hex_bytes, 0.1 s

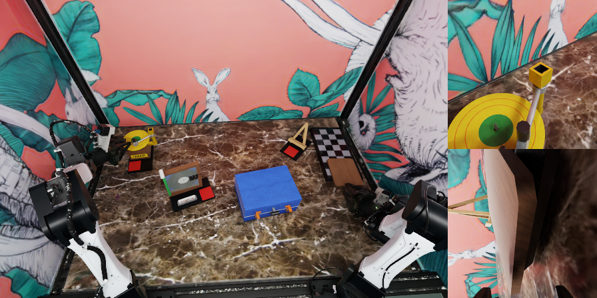R 457 789 436, -28 34 90, 11 94 -32, 40. L -382 675 583, 55 25 80, 82 0 -57, 28. Camera 827, -1 78 63, 100 1 0

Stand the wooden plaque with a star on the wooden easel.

8137F28257FA80C807924800800800800800800B4A
